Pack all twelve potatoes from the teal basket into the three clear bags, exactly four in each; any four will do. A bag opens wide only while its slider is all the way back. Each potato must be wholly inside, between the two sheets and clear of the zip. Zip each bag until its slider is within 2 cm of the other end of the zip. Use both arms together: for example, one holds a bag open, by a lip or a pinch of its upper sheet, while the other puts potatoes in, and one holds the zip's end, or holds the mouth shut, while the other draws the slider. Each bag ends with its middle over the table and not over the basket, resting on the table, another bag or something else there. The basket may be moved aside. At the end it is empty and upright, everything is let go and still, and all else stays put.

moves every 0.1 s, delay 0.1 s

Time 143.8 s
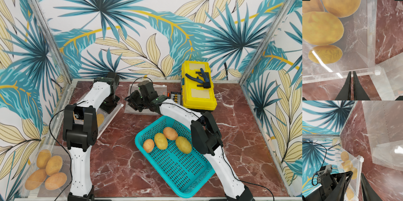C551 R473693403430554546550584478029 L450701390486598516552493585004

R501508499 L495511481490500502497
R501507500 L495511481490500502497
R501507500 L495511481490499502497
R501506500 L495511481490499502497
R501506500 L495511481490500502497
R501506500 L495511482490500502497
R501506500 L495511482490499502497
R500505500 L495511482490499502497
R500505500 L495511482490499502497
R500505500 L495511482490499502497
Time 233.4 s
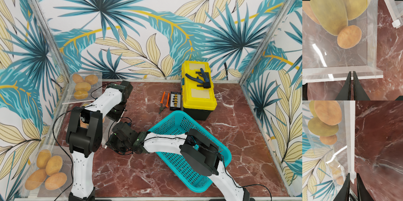C551 R453710349427564526561577481012 L457702379469594514533497594004

R516497543 L498514493495498499497
R512497531 L499513493495498499497
R508497518 L500514493494499499497
R505497507 L500513493495499499497
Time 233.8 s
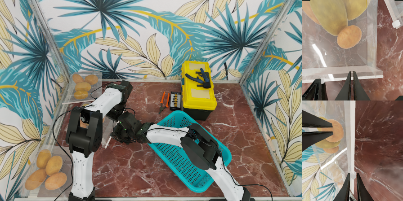C551 R456710360427564525561577481012 L456702379469594514533497594004

R504498503 L500513493495499499497
R504498503 L500514493495499499497
R504498503 L500514493495499499497
R504498502 L500513493495499499497
R504498502 L500513493495499499497
R504498502 L500514493495499500497
R504498502 L500513493495499500497
R503498502 L500513493495499500497
R503498502 L500513493495499500497
R503498502 L500514493495499500497
R503498502 L500513493495499500497
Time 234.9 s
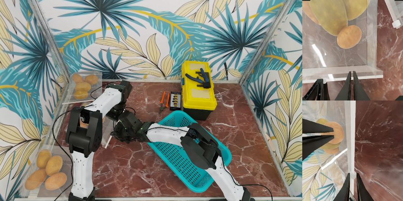C551 R456709361427564526561577481012 L456702379470594514533497594004

R503499501 L500513493495499500497
R503499501 L500513493495499500497
R503499501 L500513493495499500497
R502499501 L500513493495499500497
R502499500 L500513493495499500497
R502499500 L500514493495499500497
L500514493495499500497
